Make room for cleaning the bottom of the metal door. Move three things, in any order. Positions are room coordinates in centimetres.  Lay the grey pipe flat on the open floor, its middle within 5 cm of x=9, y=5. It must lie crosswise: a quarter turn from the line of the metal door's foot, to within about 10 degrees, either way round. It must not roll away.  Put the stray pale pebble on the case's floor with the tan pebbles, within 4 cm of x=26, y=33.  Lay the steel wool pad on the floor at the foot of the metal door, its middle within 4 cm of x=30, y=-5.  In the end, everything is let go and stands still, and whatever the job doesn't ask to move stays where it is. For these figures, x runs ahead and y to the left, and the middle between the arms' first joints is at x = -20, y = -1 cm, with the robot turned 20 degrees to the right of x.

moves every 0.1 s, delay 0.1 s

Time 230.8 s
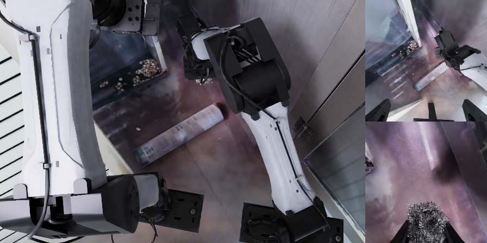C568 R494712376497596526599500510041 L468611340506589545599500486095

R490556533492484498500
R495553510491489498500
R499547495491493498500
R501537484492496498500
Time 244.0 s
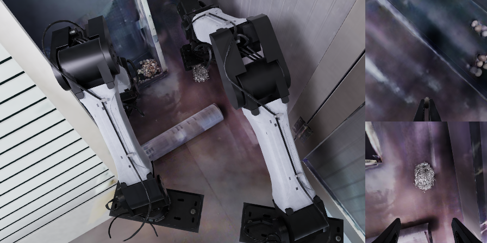C568 R496704375496598519597500523069 L421723352452586516527497596007

L440497538518472534500
L457507524513480525500
L471516510508486516500
L486519499504492509500
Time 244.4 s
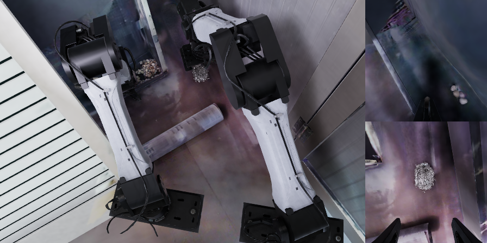C568 R496704375496598519597500523069 L407723363428568514509488599007

L493520496502495505500
L496514496502496503500
L497509498502497502500
L498506498502498502500
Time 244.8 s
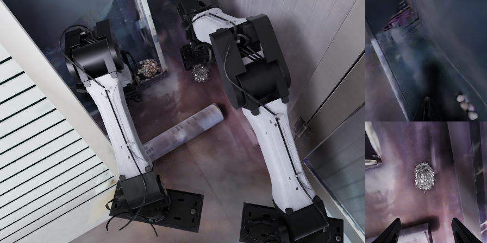C568 R496704375496598519597500523069 L406727363426566513507489599007

L498507498502498501500
L499507497
L499508496
L500507496
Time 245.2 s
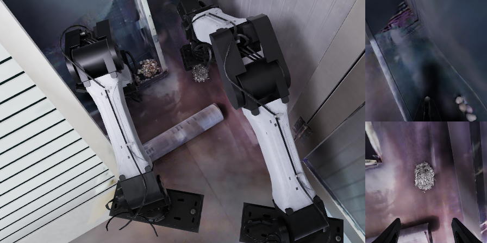C568 R496704375496598519597500523069 L405727363425565513506487599007

L500505497
L500502499
hold
hold
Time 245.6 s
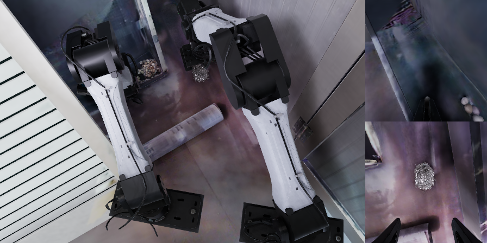C568 R496704375496598519597500523069 L405728362425565512505487599007

hold
hold
L500501500500500500514
L500501500500500500513
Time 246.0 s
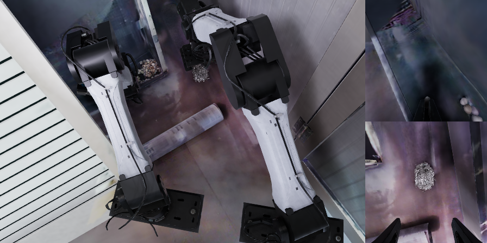C568 R496704375496598519597500523069 L405728362425565513505487599011

L500500500500500500509
hold
hold
hold
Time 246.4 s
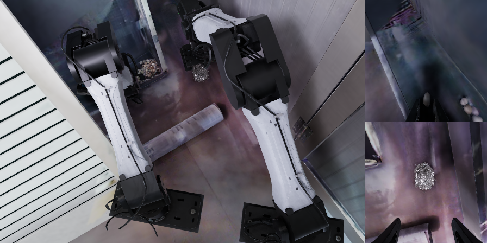C568 R496704375496598519597500523069 L405728362425565512505487599019

L504489499
L509478498
L517465491
L523452487
L530443484
L534442480
